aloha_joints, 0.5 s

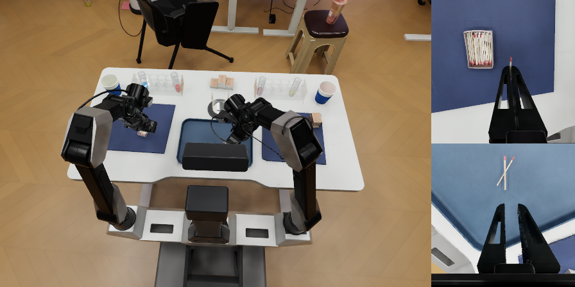R joints 38 117 -89 51 4 -18, 287 -89 65, 12 20 -97, 83 -55 -1, 14. L joints -11 106 -70 38 -1 3, 326 257 70, 31 -8 -95, -25 -97 0, 1. Camera -177 -21 909, 47 1 -88, 2 -100 1
[-0.191, 1.847, -1.226, 0.670, -0.020, 0.051, 0.01, 0.666, 2.049, -1.545, 0.891, 0.063, -0.319, 0.15]

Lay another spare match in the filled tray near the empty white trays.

[-0.161, 1.841, -1.216, 0.666, -0.024, 0.073, 0.00, 0.667, 2.049, -1.545, 0.891, 0.063, -0.319, 0.15]
